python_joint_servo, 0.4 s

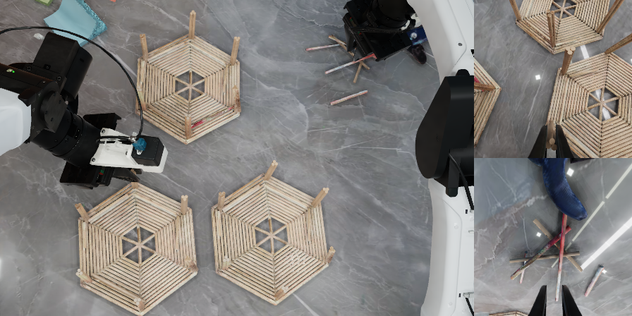R joints 3 143 132 -75 -8 66, 496 -252 50, 5 15 -99, -88 -45 -11, 17. L joints -20 102 66 -50 36 84, 274 102 80, -14 -57 -81, -96 26 -2, 10. Camera 0 2 875, 35 -6 -94, -2 -100 5
right.servo_j([0.059, 2.498, 2.302, -1.306, -0.148, 1.151])
right.gripper.move(0.017)
left.servo_j([-0.347, 1.775, 1.158, -0.870, 0.626, 1.467])
left.gripper.move(0.010)

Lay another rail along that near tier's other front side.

right.servo_j([0.049, 2.485, 2.293, -1.291, -0.146, 1.165])
left.gripper.move(0.007)
